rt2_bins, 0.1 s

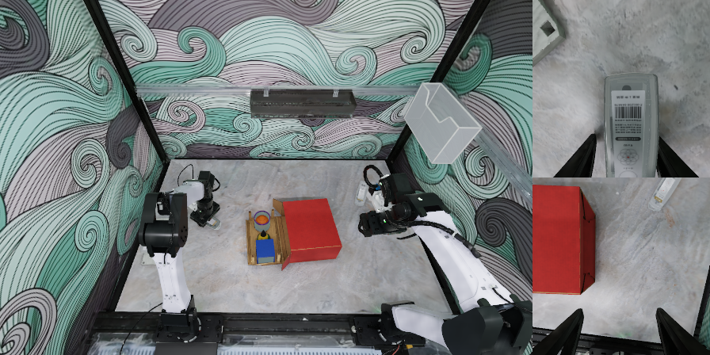R 259 -269 201, 34 5 -94, 14 -99 0, 76. L 388 325 16, 9 19 -98, 86 -50 -2, 57. Camera -122 68 884, 65 1 -76, 1 -100 0

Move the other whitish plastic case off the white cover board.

0 128 128 128 128 128 128 45 128 128 136 129 125 128 73
